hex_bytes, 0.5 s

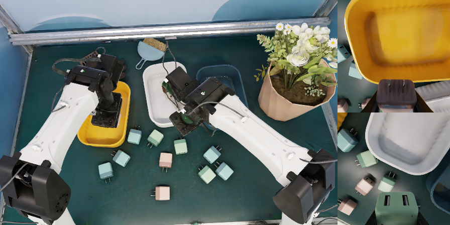R 36 695 252, -14 98 13, 80 4 59, 41. L -191 715 276, -7 100 3, 13 -2 99, 42. Camera 847, -2 92 38, 100 2 0

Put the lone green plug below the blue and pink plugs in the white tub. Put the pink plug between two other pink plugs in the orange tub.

AF485D9898278AD741BAE85E8A2AAE7F18737D6B94
